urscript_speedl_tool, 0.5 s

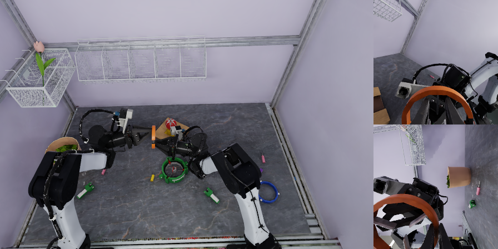R -132 731 491, -98 -9 17, -11 99 -10, 7. L -149 665 505, 97 -11 22, 14 -49 -86, 22. Camera 888, 0 78 63, 100 1 0

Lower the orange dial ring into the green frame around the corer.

speedl(in_tool([0.000, -0.001, 0.000, 0.00, 0.00, 0.00]), a=5) # right
rq_move(255) # right
speedl(in_tool([-0.001, -0.001, 0.000, 0.01, 0.00, -0.01]), a=5) # left
rq_move(205) # left
